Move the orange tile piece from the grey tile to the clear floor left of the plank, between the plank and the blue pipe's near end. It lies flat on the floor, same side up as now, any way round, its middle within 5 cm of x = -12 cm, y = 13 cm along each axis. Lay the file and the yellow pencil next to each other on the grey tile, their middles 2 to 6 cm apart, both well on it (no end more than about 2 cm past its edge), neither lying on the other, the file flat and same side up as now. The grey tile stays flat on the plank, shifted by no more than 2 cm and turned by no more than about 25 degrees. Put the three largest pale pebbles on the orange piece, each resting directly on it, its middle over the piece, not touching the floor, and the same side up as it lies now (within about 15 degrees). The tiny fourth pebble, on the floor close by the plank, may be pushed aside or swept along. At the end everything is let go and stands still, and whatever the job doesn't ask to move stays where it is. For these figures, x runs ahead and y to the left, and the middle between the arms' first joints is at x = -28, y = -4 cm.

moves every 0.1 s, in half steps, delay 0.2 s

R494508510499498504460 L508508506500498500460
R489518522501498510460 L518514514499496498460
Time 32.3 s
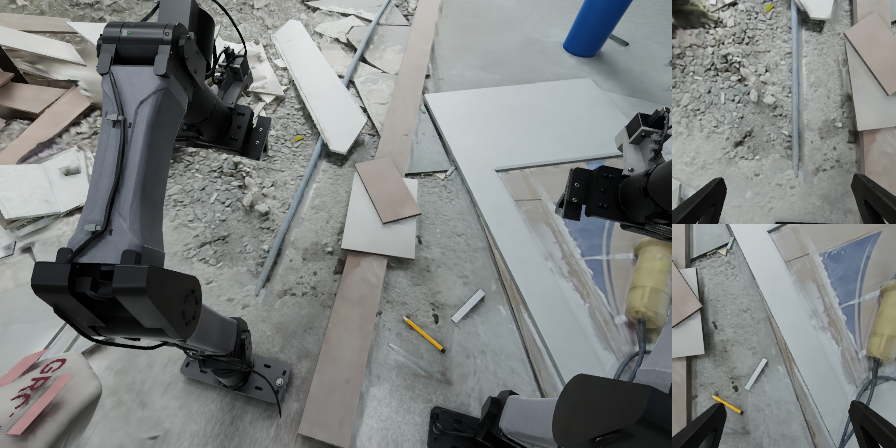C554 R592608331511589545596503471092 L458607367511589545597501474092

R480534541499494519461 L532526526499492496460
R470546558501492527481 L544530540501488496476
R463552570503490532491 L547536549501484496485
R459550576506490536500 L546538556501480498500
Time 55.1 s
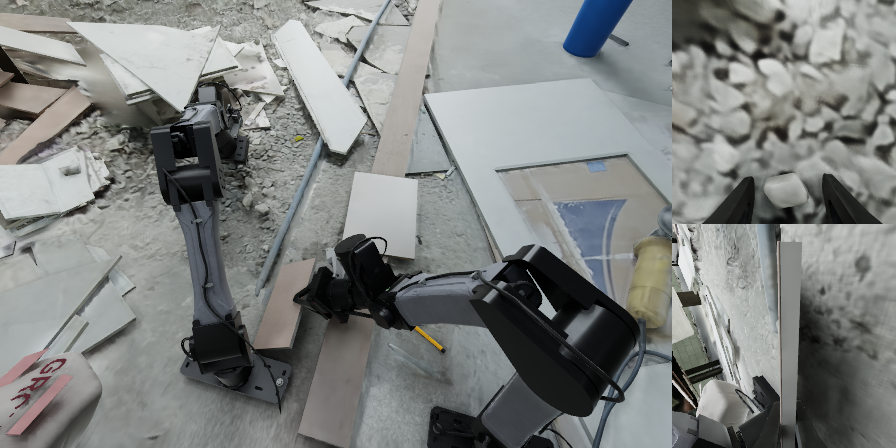C554 R478670327421558520556581483009 L429684440504591540600500490050

R501524535509514495493 L501502498
R501524535509514495493 L499502496
R503522532509514495493 L499502496
R505518526507512494493 L499502496
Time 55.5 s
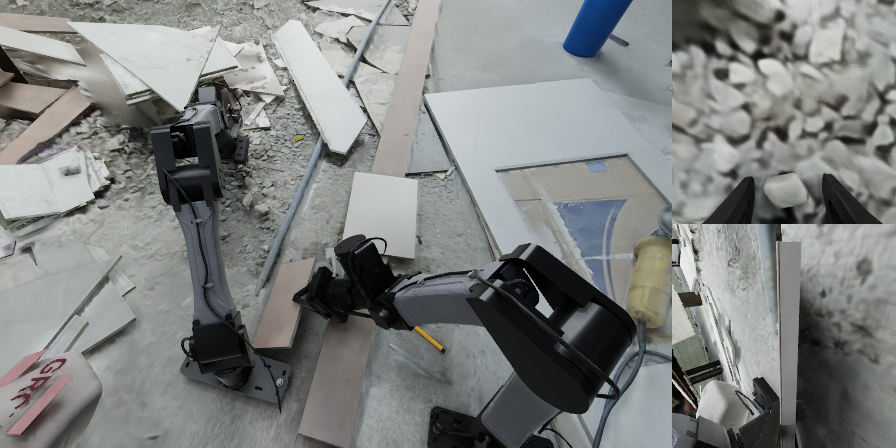C554 R478671328421558521555582484009 L429684440504591540600500490050

R507514519505512495493 L501502498
R510510514500510494493 L501502498
R508510508498506494493 L501502498
R508508506499504496493 L499502496
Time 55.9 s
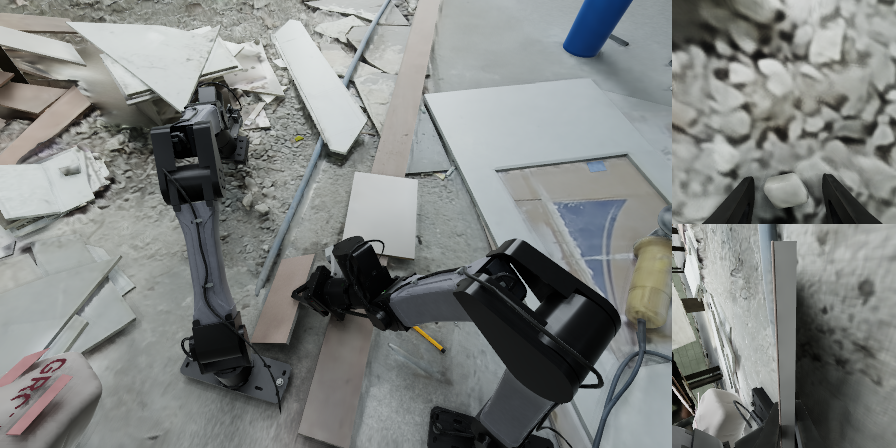C554 R477672330421557525555582486009 L429684440504591540600500490050

R507508502 L499502496
R507508502 L501502498
R506508500 L501502498
R506508500 L501502498
R504508501 L499502496
R504508501 L501502498
R504508501 L501504496
R504508501 L501502498
R504508501 L499502496
R504506501 L499502496
R504508501 L499504496
R504508499 L501504498
R504506499 L501498498
R504506499 L501492498
R504506501499502496514 L499492496498500501460
R504506499499502496509 L499492496498500501460
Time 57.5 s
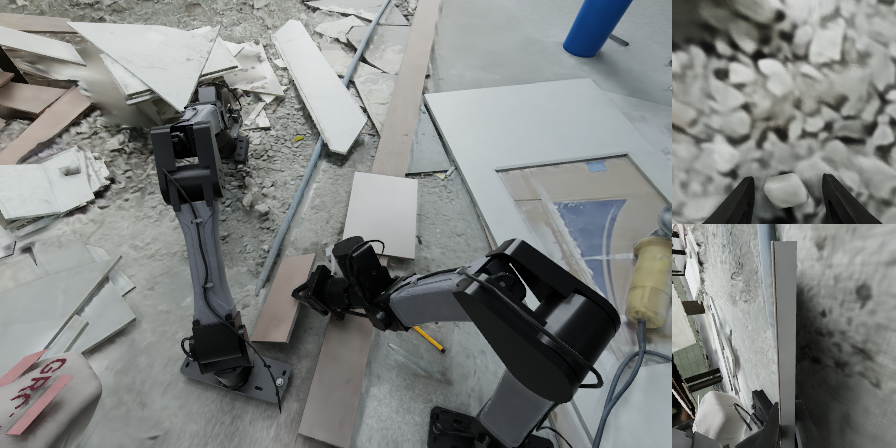C554 R477672331422557526555582485009 L429684440504591540600500490050

R501504498498500499506 L499492496498500501475
R486478494503494510500 L501492498498502499479
R484474494503492512500 L503492497498502499479
R483474492503490512500 L503492497498502499479
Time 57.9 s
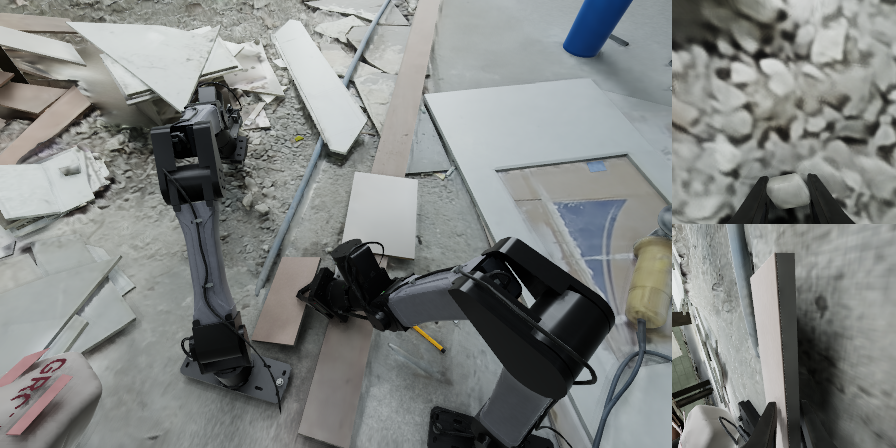C554 R480676332427563529560578481017 L428684440504591540600500490029

R484474494503490512500 L503492497
R487480491503490510505 L500480500
R491484490502490508505 L501468502
R493496489499490498511 L501448504
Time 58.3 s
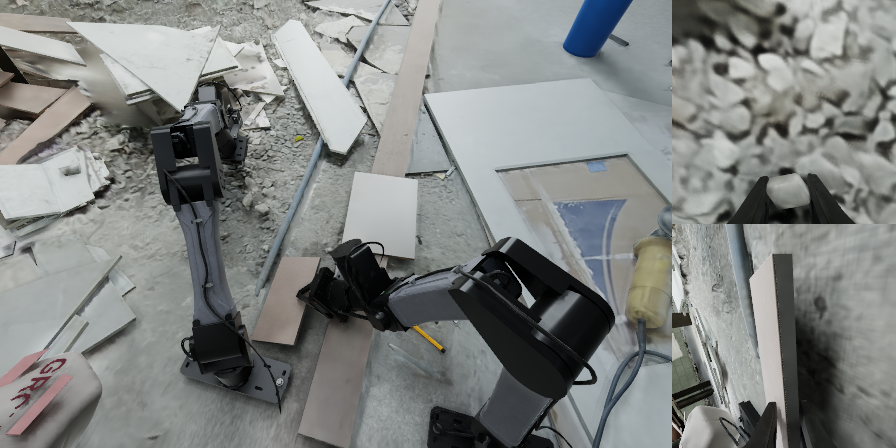C554 R480676332428563529560578480018 L428684439504592538600499490029

R495508489497490488508 L502432506506500500490
R497516488491490475511 L504424501507500502490
R500524485488490466508 L509416493509500502490
R507524479484490457510 L505420496511500501490
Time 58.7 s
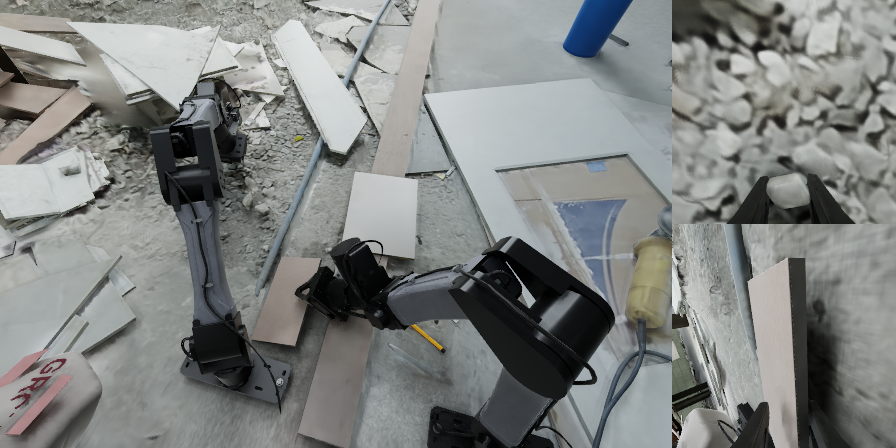C554 R480677333430565529562576480030 L429681437505593536600499491029

R515522471481490453507 L504420505513500503490
R520514467478490452500 L503422510515500502490
R524506466478490452500 L501426512515500502490
R521498465483488467500 L502426514518500503490
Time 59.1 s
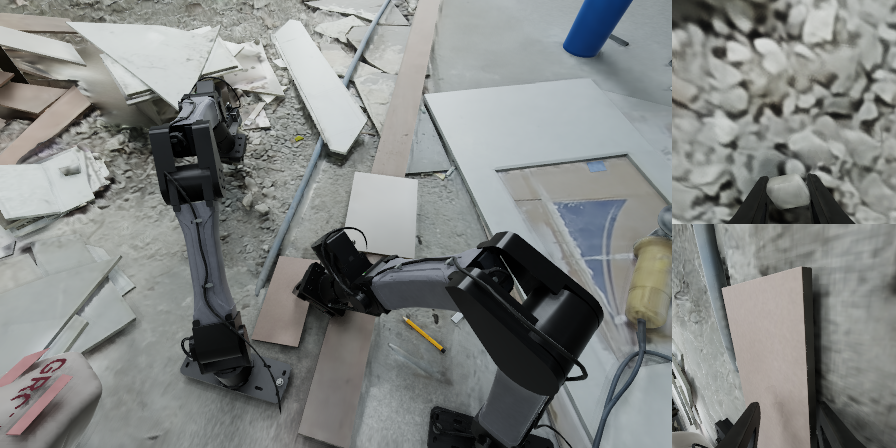C554 R481679334445579526576560476042 L429680435505594533600498491029

R518488466487488483500 L502424516518500503490
R514468469490488494500 L500428516518500503490
R509450473492488500500 L502446514513500503490
R509442473492490502500 L503472510509500502490
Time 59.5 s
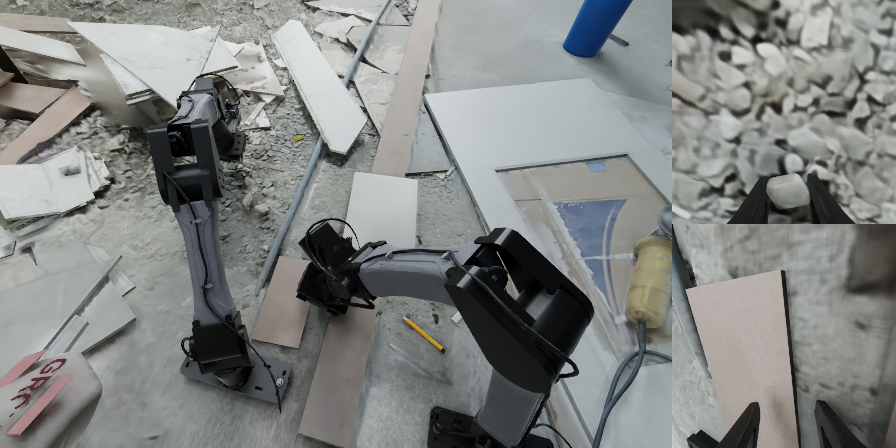C554 R484680333460589522585545473042 L429676436505594535600498491029

R505436474495490504500 L502498506
R500436479496490507500 L501510504
R496436485499490511500 L499510504
R490436488499490513500 L499510502
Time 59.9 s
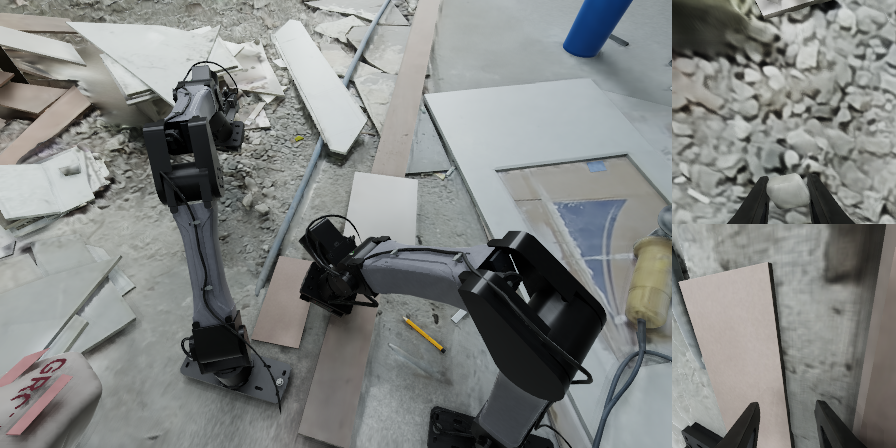C554 R487677330463591519587541473042 L430670437504592539600500490029

R487436491502490514500 L498510501
R486436495502490514500 L500510500
R486436495502490516500 L500506500
R485434498502490516500 L500506500
